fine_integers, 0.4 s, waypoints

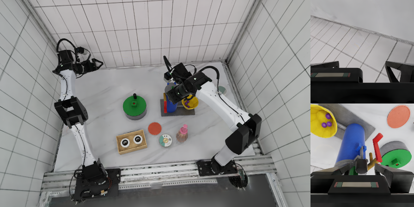R 328 -101 220, 35 22 -91, -52 85 0, 51. L 625 340 176, 63 -57 -52, 29 80 -53, 95. Camera -121 13 933, 50 -2 -86, -7 -100 -2
32774,-10098,21966,-7397,26283,1643,5084,62488,33956,17557,744,22353,-8070,9484

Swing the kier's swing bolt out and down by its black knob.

32778,-10100,21964,-7361,26414,1676,1870,62483,33951,17584,747,22355,-8078,9520
